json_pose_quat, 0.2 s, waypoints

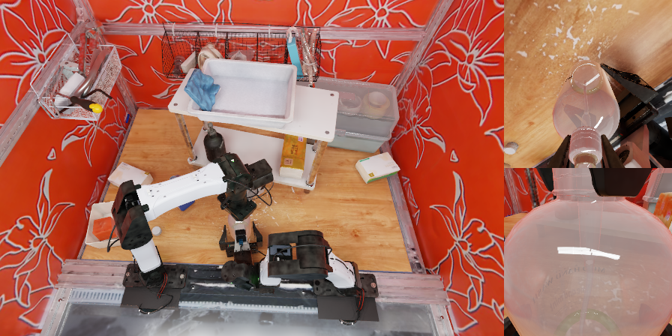R 159 40 53, 98 18 -7, 18 -98 0, 92. L 163 41 151, -2 1 -100, -66 -75 0, 26. Camera -173 -21 932, 55 3 -84, 5 -100 0
{"right": {"position": [0.159, 0.040, 0.053], "rotation": [0.060, -0.728, -0.067, -0.680], "gripper": 0.092}, "left": {"position": [0.163, 0.041, 0.151], "rotation": [0.001, -0.935, 0.354, 0.009], "gripper": 0.026}}

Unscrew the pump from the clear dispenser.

{"right": {"position": [0.159, 0.040, 0.052], "rotation": [0.057, -0.730, -0.065, -0.678]}, "left": {"position": [0.163, 0.039, 0.149], "rotation": [-0.002, -0.923, 0.385, 0.005], "gripper": 0.000}}
